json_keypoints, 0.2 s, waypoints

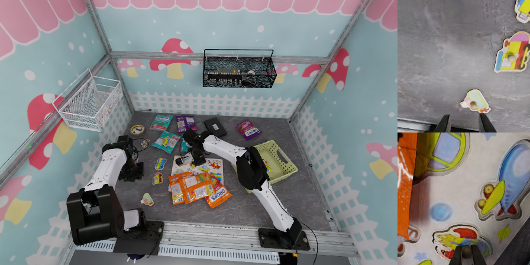R 340 97 21, 6 18 -98, 88 45 14, 11. L 190 355 101, 0 0 -100, 25 -97 0, 28. Camera -117 55 833, 64 3 -77, 6 -100 1
{"right": {"points": [332.9, 75.0, 138.5, 326.6, 89.8, 18.6, 354.1, 103.9, 22.9]}, "left": {"points": [190.4, 355.3, 220.9, 196.1, 331.3, 101.0, 183.7, 378.2, 100.8]}}

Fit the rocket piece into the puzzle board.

{"right": {"points": [333.1, 74.3, 138.4, 327.7, 90.4, 18.7, 353.0, 103.4, 22.8]}, "left": {"points": [190.8, 355.8, 220.7, 195.1, 331.2, 100.9, 182.7, 377.6, 100.6]}}
